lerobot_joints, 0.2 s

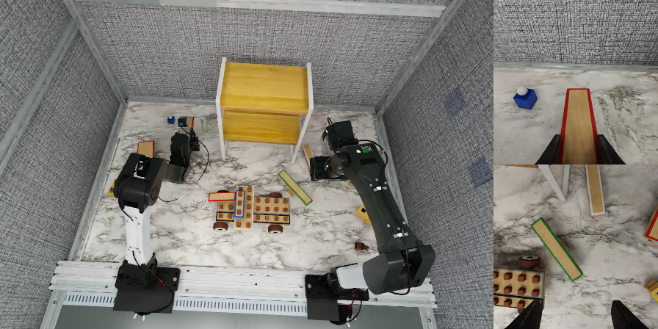R joints 12 84 84 -70 -1 8, 312 -232 214, 31 8 -95, 8 -100 -5, 62. L joints -10 126 59 50 -13 -4, 551 246 63, 96 7 -28, 7 -100 0, 31. Camera -91 0 981, 48 0 -88, 4 -100 2
{"right_j1.pos": 12.4, "right_j2.pos": 84.4, "right_j3.pos": 83.7, "right_j4.pos": -70.3, "right_j5.pos": -0.8, "right_j6.pos": 8.1, "right_grip.pos": 67, "left_j1.pos": -9.9, "left_j2.pos": 126.5, "left_j3.pos": 58.9, "left_j4.pos": 50.3, "left_j5.pos": -13.5, "left_j6.pos": -3.9, "left_grip.pos": 33}

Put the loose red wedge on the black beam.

{"right_j1.pos": 21.6, "right_j2.pos": 93.0, "right_j3.pos": 96.9, "right_j4.pos": -73.6, "right_j5.pos": -3.3, "right_j6.pos": 38.1, "right_grip.pos": 66, "left_j1.pos": -12.5, "left_j2.pos": 105.5, "left_j3.pos": 45.9, "left_j4.pos": 43.3, "left_j5.pos": -13.9, "left_j6.pos": -1.9, "left_grip.pos": 0}
